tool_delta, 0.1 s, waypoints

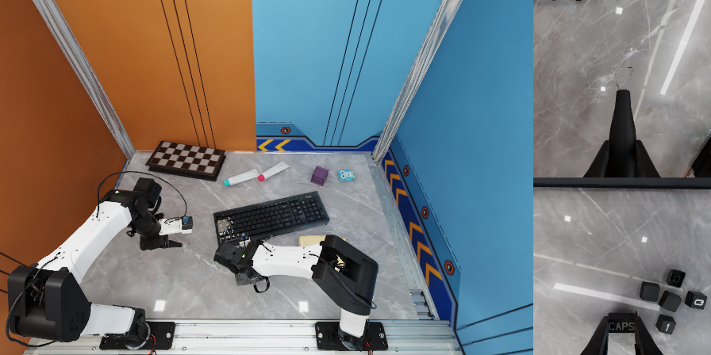R -45 857 301, -3 96 27, 97 -4 25, 24. L -315 758 360, 11 99 4, 23 1 -97, 23. Camera 885, 0 77 64, 100 0 0

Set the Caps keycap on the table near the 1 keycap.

R497499501502502501497 L500500501500499499477
